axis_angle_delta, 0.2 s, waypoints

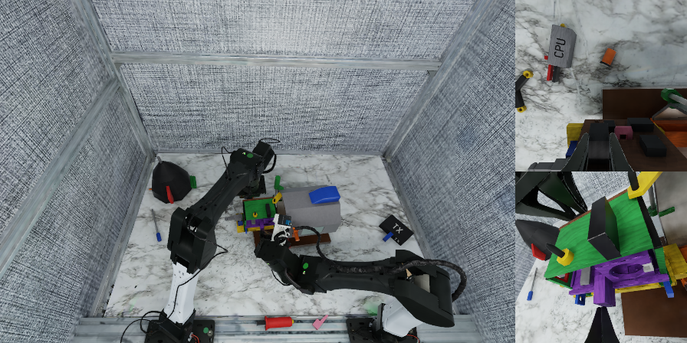R 265 57 132, 83 35 -44, 10 -86 -50, 0. L 400 102 164, 25 3 -97, 12 -99 0, 19. Camera -92 98 900, 63 -3 -78, -1 -100 3

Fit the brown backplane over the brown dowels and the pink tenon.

right position: 0.0 0.0 0.0; rotation: -0.33 0.54 0.77 0.1
left position: 0.2 -0.1 -0.1; gripper: 0.6
